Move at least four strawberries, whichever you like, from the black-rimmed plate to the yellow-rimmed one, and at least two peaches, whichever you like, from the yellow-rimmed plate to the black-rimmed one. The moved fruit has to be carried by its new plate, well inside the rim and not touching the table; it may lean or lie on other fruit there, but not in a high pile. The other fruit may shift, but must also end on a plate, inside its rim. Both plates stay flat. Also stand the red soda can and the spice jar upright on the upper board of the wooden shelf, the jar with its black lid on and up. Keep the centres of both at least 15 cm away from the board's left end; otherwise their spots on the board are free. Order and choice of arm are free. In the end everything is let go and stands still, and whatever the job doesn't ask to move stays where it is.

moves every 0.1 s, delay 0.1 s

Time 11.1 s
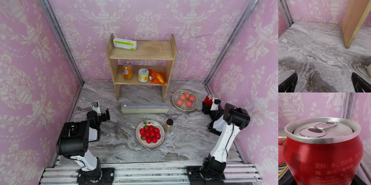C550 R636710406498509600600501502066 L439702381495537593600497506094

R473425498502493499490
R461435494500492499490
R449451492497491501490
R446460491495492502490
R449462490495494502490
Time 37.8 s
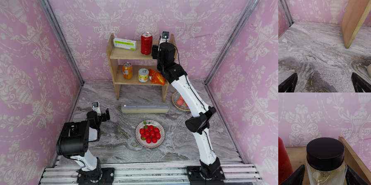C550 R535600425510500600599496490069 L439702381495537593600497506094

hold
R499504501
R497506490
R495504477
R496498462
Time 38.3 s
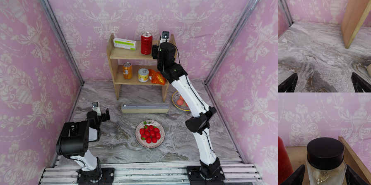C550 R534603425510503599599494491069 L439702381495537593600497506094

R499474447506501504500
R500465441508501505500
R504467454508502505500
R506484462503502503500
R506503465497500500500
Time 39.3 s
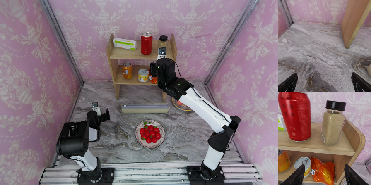C550 R530612399502517599599486500069 L439702381495537593600497506094

R498536474484492496500
R498531476485493496500
R498532474484492496500
R498533473484492496500
R500528475486492497500
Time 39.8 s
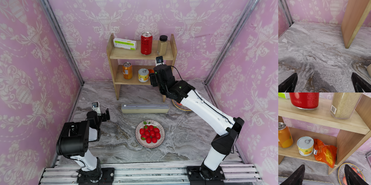C550 R529627393497537593597480511069 L439702381495537593600497506094

R499530474485492496500
R499531473483491496500
R499525475486493497500
R499529474484492496500
R499533472483491495500
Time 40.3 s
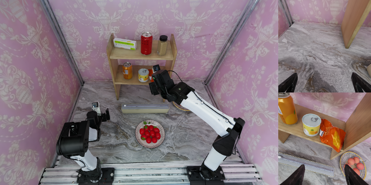C550 R528640386491555583594477525069 L439702381495537593600497506094

R499528475485492496500
R499532474484492495500
R498534474483491494500
R498530477485493495500
R497536476483492494500
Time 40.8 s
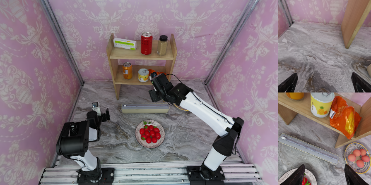C550 R527651379488570570590478538069 L439702381495537593600497506094

R496542475481491492500
R497539478483491492500
R497543476482490492500
R497543474481490492500
R498537477484491493500
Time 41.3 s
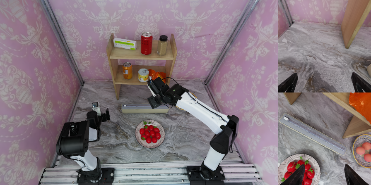C550 R526664373487583554585482549069 L439702381495537593600497506094

R498540476482490492500
R498543474481489491500
R498538476483490492500
R499541474482490492500
R499541471482490492500
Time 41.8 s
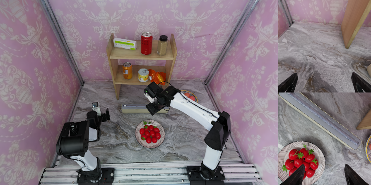C550 R525678367489593535579487560069 L439702381495537593600497506094

R499537473483490492500
R500538473483490492500
R500536474484491493500
R501533475485491493500
R502529476486492494500
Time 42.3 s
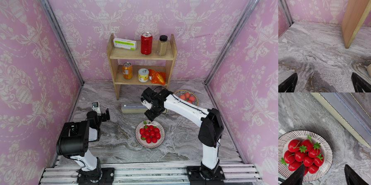C550 R523691360494598517572493569069 L439702381495537593600497506094

R502520481490494495500
R503516482491495495500
R503514483492495496500
R504515483492495495500
R504515484492495495500
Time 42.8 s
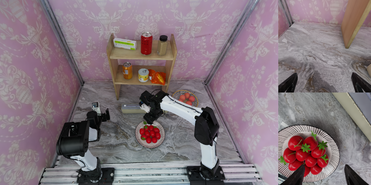C550 R522697357496600508569497573069 L439702381495537593600497506094

R505515484492495495500
R505515484492496495500
R505514484493496495500
R505512484493496495500
R505510485494496496500
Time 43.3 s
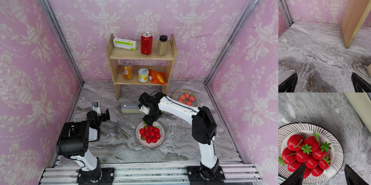C550 R522701355497600503567499574069 L439702381495537593600497506094

R506507487495497496500
R506506488495497496500
R506505488496497496500
R506505488496498496500
R505504490496498497500
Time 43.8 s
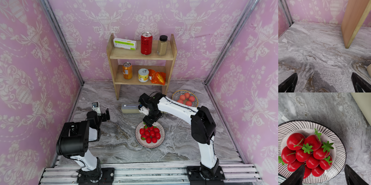C550 R522702354499600502566500575069 L439702381495537593600497506094

R504503493497499498500
R503501497
R502501499
hold
hold
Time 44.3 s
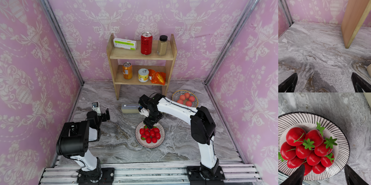C550 R523703352501600499565501576069 L439702381495537593600497506094

hold
R499509500500500500494
R498518499500500500494
R497523500501500500488
R494522503502500502489
R492517505503500503493
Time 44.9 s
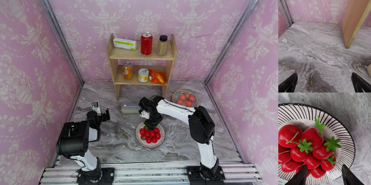C550 R525708350504600496564501576057 L439702381495537593600497506094

R491512506503500503500
R492509506503500503500
R492508505503500503500
R494509504502500502500
R494509504502500502500
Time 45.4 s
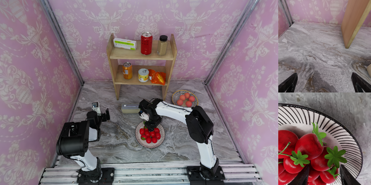C550 R524714351503600497564501577054 L439702381495537593600497506094

R494509504
R495507503
R495504503
R495502503
R495500503
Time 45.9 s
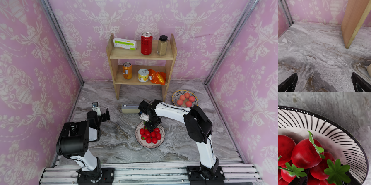C550 R524716351502600497564501577054 L439702381495537593600497506094

R496500503
R496500502
R496500502
R496500502
R497499502
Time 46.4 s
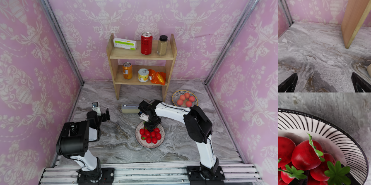C550 R523716351502600498564501577054 L439702381495537593600497506094

R498499501
hold
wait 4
R500499501500501500495
R500499501500501500495
R500499501500501500492
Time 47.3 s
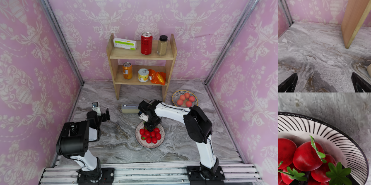C550 R523716351501600498564501577050 L439702381495537593600497506094

R500499501501500500492
R500499501501500500492
R500499501500500500492
R500499501500500500492
R500499501500500500492
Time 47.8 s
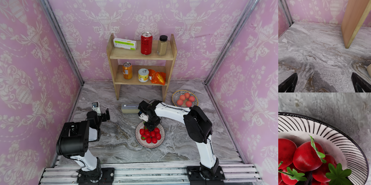C550 R523716351501600498564501577039 L439702381495537593600497506094

R500499501501500500492
R500499501500500500492
R500499501500500500495
R500499500500500500506
hold
